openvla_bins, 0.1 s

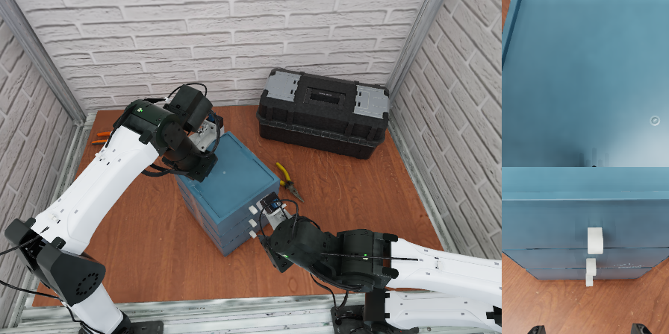R 45 142 660, -46 -11 88, 78 -53 34, 51. L -115 10 706, 17 33 93, 85 42 -31, 0. Camera 824, 0 -57 -82

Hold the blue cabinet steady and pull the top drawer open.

128 128 128 128 128 128 142 129 128 128 128 128 128 0
